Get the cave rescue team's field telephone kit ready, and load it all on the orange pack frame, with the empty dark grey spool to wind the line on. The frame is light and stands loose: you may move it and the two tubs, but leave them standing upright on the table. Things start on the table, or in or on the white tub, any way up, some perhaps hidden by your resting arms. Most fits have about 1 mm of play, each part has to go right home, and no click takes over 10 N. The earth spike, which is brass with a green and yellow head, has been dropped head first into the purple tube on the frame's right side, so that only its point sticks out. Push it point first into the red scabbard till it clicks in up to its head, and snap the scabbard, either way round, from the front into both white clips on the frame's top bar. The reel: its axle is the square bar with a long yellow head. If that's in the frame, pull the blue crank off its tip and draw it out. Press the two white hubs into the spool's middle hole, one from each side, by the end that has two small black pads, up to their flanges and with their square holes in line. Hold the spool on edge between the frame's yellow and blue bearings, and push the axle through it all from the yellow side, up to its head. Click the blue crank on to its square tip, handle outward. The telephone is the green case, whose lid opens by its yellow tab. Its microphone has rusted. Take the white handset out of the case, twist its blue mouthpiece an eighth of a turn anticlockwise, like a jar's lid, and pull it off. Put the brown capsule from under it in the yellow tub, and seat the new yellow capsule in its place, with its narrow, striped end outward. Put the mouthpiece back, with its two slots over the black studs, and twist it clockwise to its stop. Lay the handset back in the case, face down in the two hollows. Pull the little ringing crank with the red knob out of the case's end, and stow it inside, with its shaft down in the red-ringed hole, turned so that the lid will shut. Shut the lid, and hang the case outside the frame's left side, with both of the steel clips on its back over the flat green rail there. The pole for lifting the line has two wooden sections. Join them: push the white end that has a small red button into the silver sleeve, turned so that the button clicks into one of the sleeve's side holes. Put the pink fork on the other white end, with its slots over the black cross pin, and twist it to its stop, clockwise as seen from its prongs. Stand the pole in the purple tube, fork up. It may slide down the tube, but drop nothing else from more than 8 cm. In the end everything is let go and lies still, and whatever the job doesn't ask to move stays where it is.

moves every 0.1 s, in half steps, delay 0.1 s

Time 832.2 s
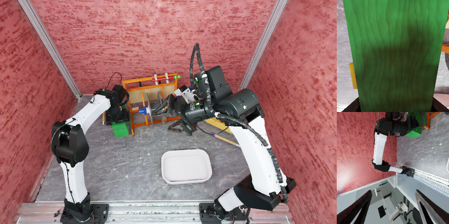C550 R493610329415553508553585498086 L434694385497599513598501520070

L489470540524496509490
L488466538524496509490
L486468534521496508490
L487468532520496509490
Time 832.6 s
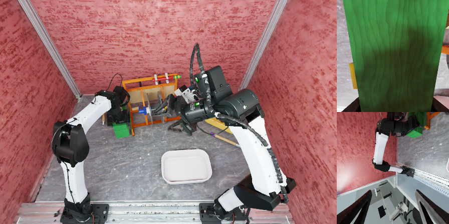C550 R493610329415553508553585498086 L435695386497599514598500521070

L486468530520496509490
L486468530520496509490
L486468530520498509490
L486468530520498509490
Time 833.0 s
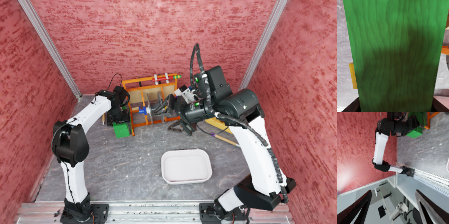C550 R493610329415553508553585498086 L435695386497599514598500521070

L486468530520498509490
L486468530520498509490
L486468530520498509490
L486468530520498509490
L487468529519498507490
L489470523516498507490
L493472519512498504490
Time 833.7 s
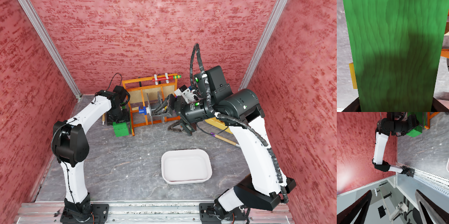C550 R493610329415553508553585498086 L433695388494598517598502521070

L495472515511500503490
L497472514510500501490
L498472513510500501490
L498472513510500501490
L498472513510500501490
L498474513510500501490
L498474513510500501490
L498474513510500501490
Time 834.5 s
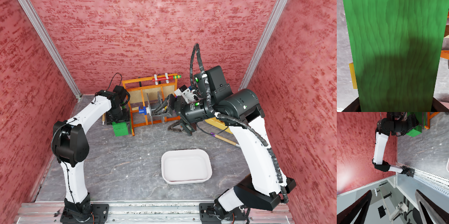C550 R493610329415553508553585498086 L433695388493598518598503522070

L500474512509500499490
L500474512509500499490
L500474512509500499490
L500474512509500499490
L500474512509500499490
L500474512509500499490
L499478510509500499490
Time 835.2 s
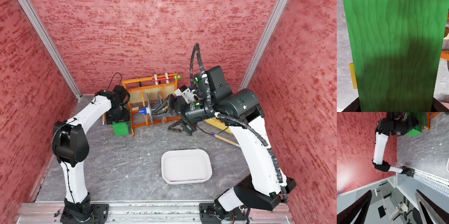C550 R493610329415553508553585498086 L433694389493598519598503522070

L499484506507500500490
L498488501
L498488501
L499488498
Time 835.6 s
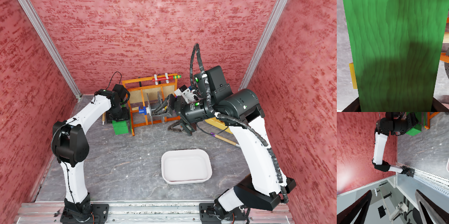C550 R493610329415553508553585498086 L433693390493598521598503522070

L499488498
L499488498
L499490498
L499490498
L499492498
L499496498
hold
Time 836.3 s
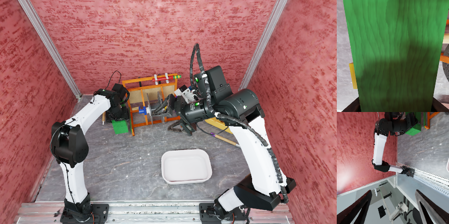C550 R493610329415553508553585498086 L433692390493597522598502522070

hold
L503506501
L507510503
L508516505502500499490
L509520504
L509526504502500499490
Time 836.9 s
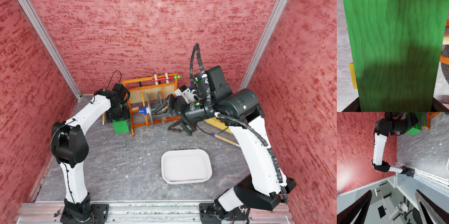C550 R493610329415553508553585498086 L434691391493597524598502522070

L508530502
L507530500
L504522500
L502520499
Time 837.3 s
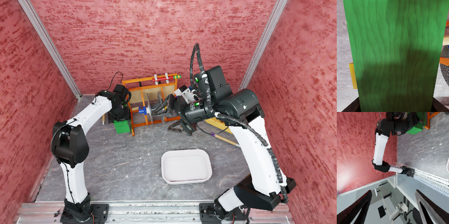C550 R493610329415553508553585498086 L435693392494597525598501521070

L498522497
L498522497
L498522497
L498520497
L497520495
L497520495
L498520497
L500520496
L497520495
L497520495
L498520497
L500526496
L501532497
L501534497
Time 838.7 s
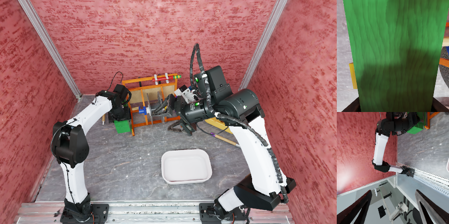C550 R493610329415553508553585498086 L435693392494596526598500521070

L500530496
L501526497
L501518497
L500514496
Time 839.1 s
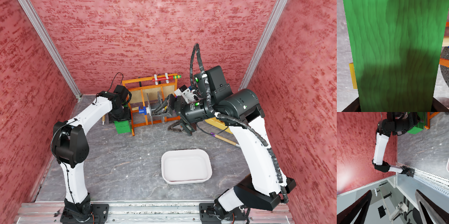C550 R493610329415553508553585498086 L435694392494596526598500521070

L500514496
L500514496
L500514496
L500514496
L500514496
L500514496
L500514496
L500514496
L498514497
L498512497
L498512497
L498512497
L498512497
L496516498
L494520499
L496524498
L496528498
L497526499
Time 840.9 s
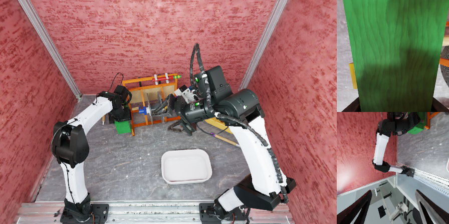C550 R493610329415553508553585498086 L435695392494597525598501522070

L499522503
L503518505
L506520506
L506520506
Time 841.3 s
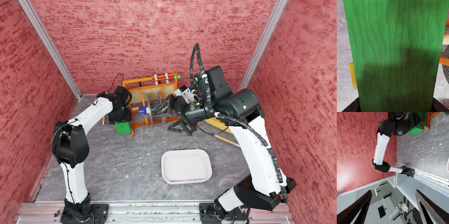C550 R493610329415553508553585498086 L435695391494597525598501522070

L505522504
L503524505
L501526506
L500532504
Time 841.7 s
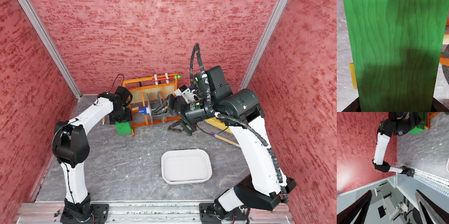C550 R493610329415553508553585498086 L436696391494597525598501522070

L500538504
L499542503
L499542503
L500536504
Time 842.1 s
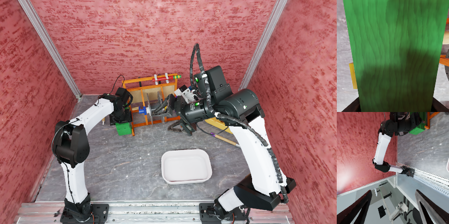C550 R493610329415553508553585498086 L436698391493597525598501522070

L500534504
L499534506
L500534504
L499536503
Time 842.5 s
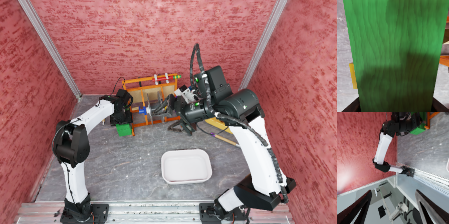C550 R493610329415553508553585498086 L436700391493597525598501522070

L499536503
L499534503
L499530503
L500526504
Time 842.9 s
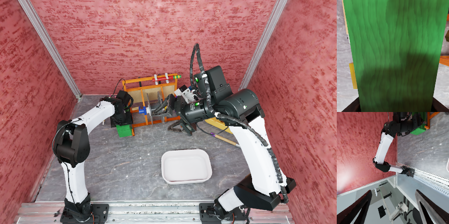C550 R493610329415553508553585498086 L436703391493597525598501522070

L499524503
L499522503
L499524503
L499522503
L499522503
L499522503
L499522503
L499522503
L498520501
L500514500
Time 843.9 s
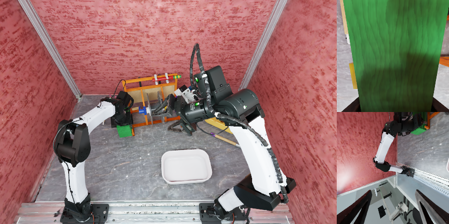C550 R493610329415553508553585498086 L436704392493597525598502522070

L502512499
L502512496
L501512497
L501512497
L501512497
L502512496
L502512496
L502512496
L501512497
L502506499499500498524
L500500500500500500524
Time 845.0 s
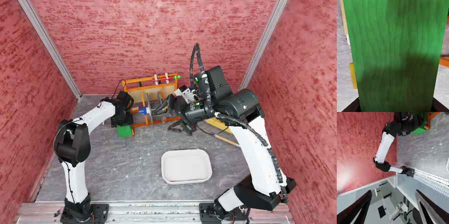C550 R493610329415553508553585498086 L436704392493596526598501522073

L501500497498500501517
L496504486494500501500
L494492478492500502500
L493480474489500502500
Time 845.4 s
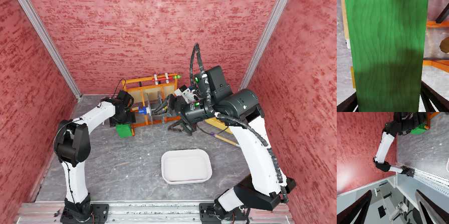C550 R493610329415553508553585498086 L436703395494595529598500522092

L493466469489500502500
L492452467489500502500
L492432465492500502500
L493418462492500502500
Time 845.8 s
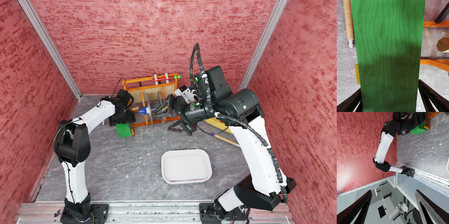C550 R493610329415553508553585498086 L436701394493596528598500522092

L497420438494500501500
L503428414493500500500
L508450387489500502500
L510474374488500503500
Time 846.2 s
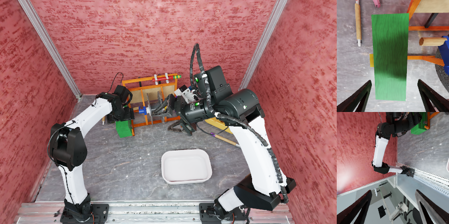C550 R493610329415553508553585498086 L437690390494595531598499522092

L509492377486500504500
L506498384486498504500
L505496396488496503500
L501494406489496505500
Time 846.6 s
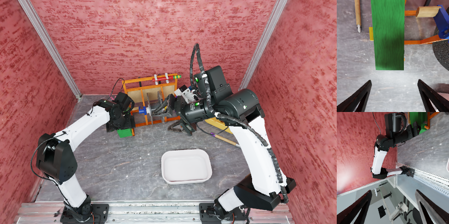C550 R493610329415553508553585498086 L441688375495595530598499520092

L497494415489496505500
L491498433489496505500
L488502439487496506500
L488502442488498507500
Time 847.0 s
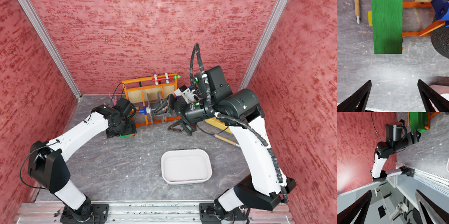C550 R493610329415553508553585498086 L443686367496595531598498521092

L488502442488498507500
L488502442488498507500
L485500446487498506500
L485502448487498506500
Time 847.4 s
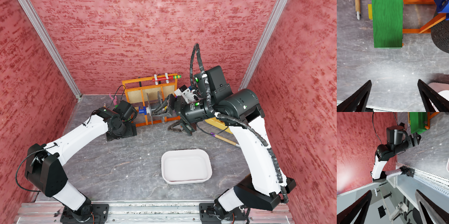C550 R493610329415553508553585498086 L444686363495595531598498521092

L485502448488500507500
L485504448488500507500
L483504454488500507500
L482504459488500507500
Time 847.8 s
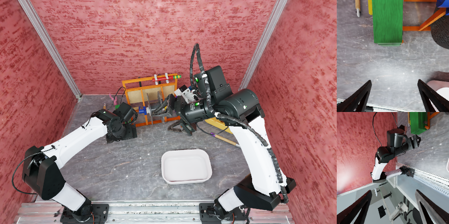C550 R493610329415553508553585498086 L445686360495595531598498522092

L481504465488500507500
L481504465488500507500
L482504467488500507500
L482504467488500507500
L482504467488500507500
L482504467488500507500
L482504467488500507500
L483504468488500507500
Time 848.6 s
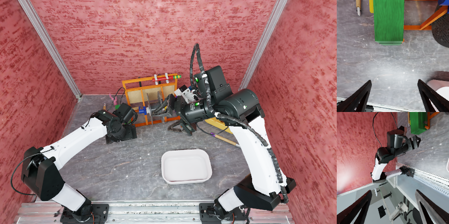C550 R493610329415553508553585498086 L444686359495595530598498522092

L487504475490500506500
L492504484493500504500
L494502490
L496502493
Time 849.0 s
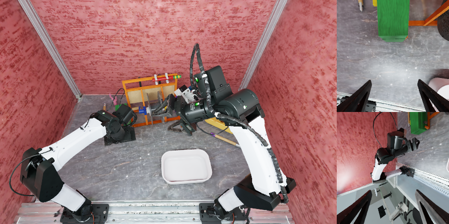C550 R493610329415553508553585498086 L443686357493596527598501522092

L496502493
L496502493
L496502493
L496502493
L496502493
L497502495
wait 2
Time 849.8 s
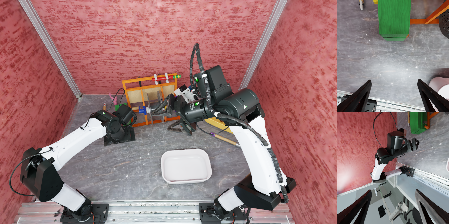C550 R493610329415553508553585498086 L442686356492596526598502522092

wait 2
L501494539506506494500
L502488581513510487500
L498476630525516483500
L497468668534520479500
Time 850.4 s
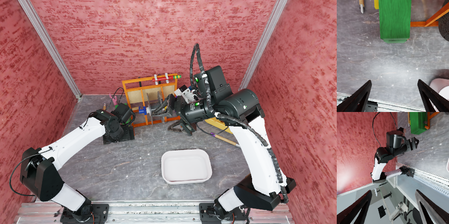C550 R493610329415553508553585498086 L441685360494596528598500521092

L491460681540526480500
L485454683543530483500
L471444679549532489500
L462438678552532494500
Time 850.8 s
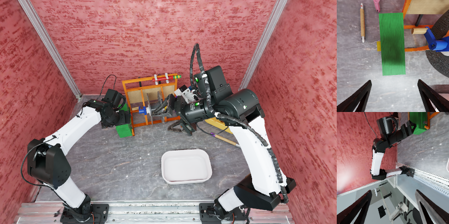C550 R493610329415553508553585498086 L435682384502590543598491515092

L447432671556532499484
L437428670558532502484
L428436666559534508491
L424440666558538511500
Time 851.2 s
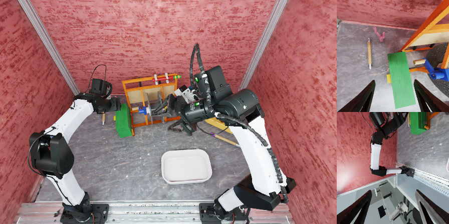C550 R493610329415553508553585498086 L423676406506580560599489504077

L431476667558546511500
L440504666556556510500
L462546648551562506500
L482566631546568502500
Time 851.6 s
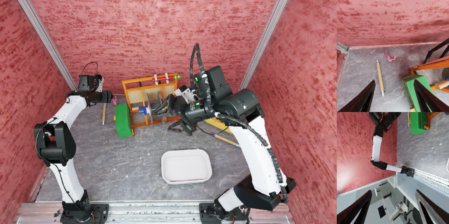C550 R493610329415553508553585498086 L408679427513569571599494488077

L501558600544564499500
L510536581543558497500
L514492557541544498500
L514458545537530499500
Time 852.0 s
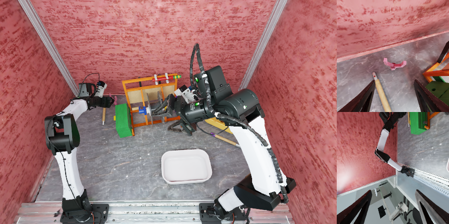C550 R493610329415553508553585498086 L405699437531564570594493465077

L510444536532520499500
L506448534529516498500
L503456528525512499500
L502460527523512500500
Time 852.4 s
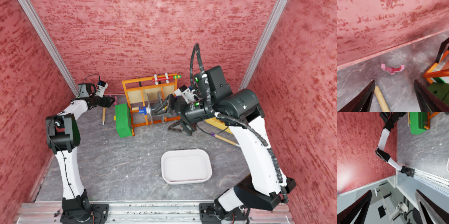C550 R493610329415553508553585498086 L407697439536560572591495459077

L500464526521510499500
L500464526521510499500
L499464524521510499500
L499464524521510499500
L500464523521510499500
L501464525521510499500
L499466524521510499500
L499464524521510499500
L499464524520510497500
L499464524520508497500
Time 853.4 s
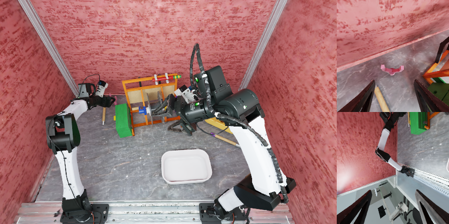C550 R493610329415553508553585498086 L407697439536559572591496458077

L500500500500500500500
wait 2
L499492506
L500488507506502499500
L501486509508502498500
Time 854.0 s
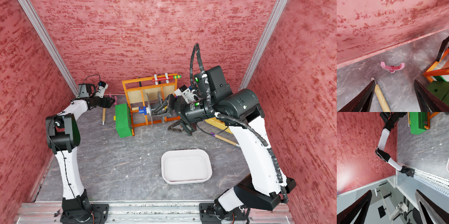C550 R493610329415553508553585498086 L406698438535562571591495459077

L500462523521508496500
L498438539535514495500
L500424547542520495500
L497414549548522494500
L496428543540518497500
L497452533531514497500
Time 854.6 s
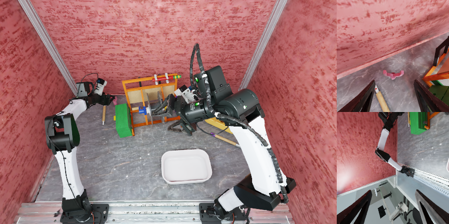C550 R493610329415553508553585498086 L406691442539553576589498455077

L501478521519510500500
L502490515512508500500
L502500511507506500500
L502504508504504502500
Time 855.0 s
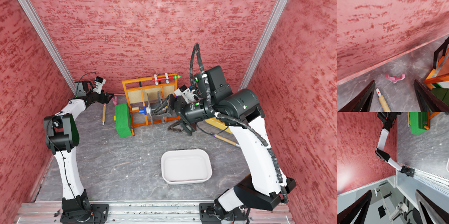C550 R493610329415553508553585498086 L406689443540549577589499454077

L503510505501502502500
L503514505498502501500
L500510504
L500508507
L501504509
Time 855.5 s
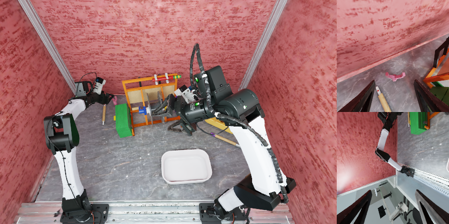C550 R493610329415553508553585498086 L406690442540551576589498455077

L501502509506502501500
L499500510506502501500
L502500511507504500500
L502500511507504500500
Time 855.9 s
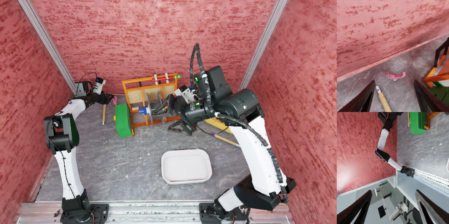C550 R493610329415553508553585498086 L405691442539552576590498455077

L502500511507504500500
L502500511507504500500
L502500511507504500500
L502500511507504500500
L504500510507504500500
L502500508504504500500
L503502505
